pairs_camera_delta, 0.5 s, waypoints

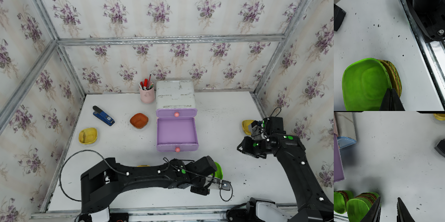R 331 167 805, -27 25 93, 93 34 17, 26. L 176 297 763, 58 40 71, -21 92 -34, 4. Camera 877, 0 -64 -77

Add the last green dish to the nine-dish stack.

R: rotation rx=+0.0 ry=+0.0 rz=+0.1 grip=+1 | L: position x=-2 y=+11 z=+7 rotation rx=-0.1 ry=+0.2 rz=+0.9 grip=+23
